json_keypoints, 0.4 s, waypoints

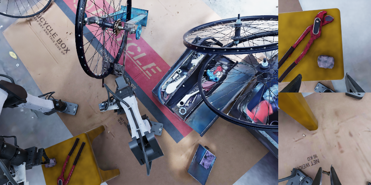R 48 -96 106, -39 50 -77, 86 51 -11, 12. L -236 98 333, -38 -23 -90, -48 88 -2, 74. Camera 24 -340 1013, 16 15 -98, 22 -97 -11
{"right": {"points": [95.7, -155.5, 198.6, 34.7, -103.7, 107.8, 62.0, -87.5, 104.2]}, "left": {"points": [-190.1, 125.0, 440.3, -258.3, 139.1, 331.9, -212.9, 56.7, 333.4]}}

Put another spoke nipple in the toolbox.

{"right": {"points": [143.2, -223.8, 278.3, 130.7, -185.3, 164.5, 157.4, -183.1, 165.5]}, "left": {"points": [-189.3, 124.5, 440.2, -257.4, 138.9, 331.8, -212.1, 56.6, 333.1]}}
